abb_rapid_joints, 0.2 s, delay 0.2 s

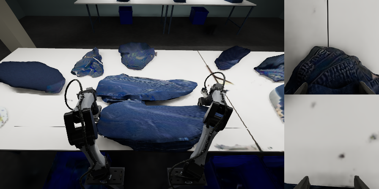R joints -29 143 124 -54 -10 -29, 500 -470 40, 34 1 -94, 3 -100 0, 62. L joints 16 105 81 -66 -4 -75, 318 336 100, -2 6 -100, 100 2 -2, 68. Camera -118 34 850, 66 -1 -75, 1 -100 1
T_ROB_R: MoveAbsJ [-28.8,142.9,124.0,-53.7,-9.8,-29.1], vmax, fine, tool0;
T_ROB_R: g_MoveTo 62.3;
T_ROB_L: MoveAbsJ [16.4,104.6,80.6,-65.9,-3.5,-74.7], vmax, fine, tool0;
T_ROB_L: g_MoveTo 68.5;

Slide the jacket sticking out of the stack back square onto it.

T_ROB_R: MoveAbsJ [-27.0,139.9,127.3,-57.5,-10.4,-24.6], vmax, fine, tool0;
T_ROB_R: g_MoveTo 61.6;
T_ROB_L: MoveAbsJ [16.7,100.7,89.6,-67.6,-5.9,-59.0], vmax, fine, tool0;
T_ROB_L: g_MoveTo 67.8;
